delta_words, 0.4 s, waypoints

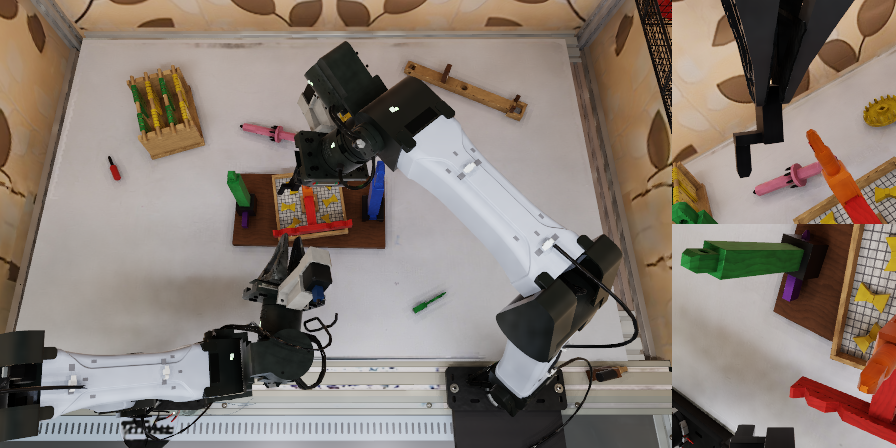R -50 620 290, -55 83 4, 81 53 24, 10. L -68 649 195, 8 6 99, 86 49 -10, 19. Camera 856, 0 94 33, 100 0 0

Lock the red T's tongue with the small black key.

R left 19 up 16 away 29 tipaway 19 ccw 21 tipright 1 close 10 L left 40 up 31 away 19 tipnear 16 cw 10 close 1
